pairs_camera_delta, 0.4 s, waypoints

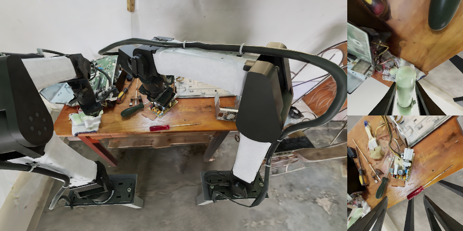R -56 -68 550, 4 20 98, 85 51 -14, 69. L -338 -19 600, -22 47 85, 58 77 -28, 35. Camera 560, 2 -58 -81

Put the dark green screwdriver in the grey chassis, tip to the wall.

R: position x=-113 y=+17 z=+44 rotation rx=+0.4 ry=+3.1 rz=+14.3 grip=-7 | L: position x=-105 y=-14 z=-46 rotation rx=+3.2 ry=-0.1 rz=+1.4 grip=-35
